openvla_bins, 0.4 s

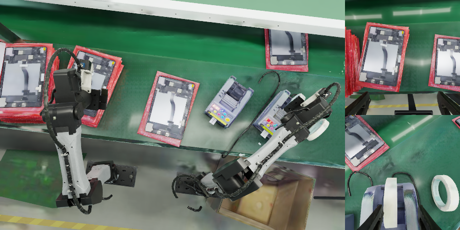R 483 -34 1057, 46 -33 82, 70 70 -12, 50. L -266 -77 940, 5 -31 95, 99 14 0, 93. Camera 1219, 0 -17 -99

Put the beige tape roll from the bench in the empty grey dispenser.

162 161 127 129 127 128 136 128 128 128 128 128 128 255
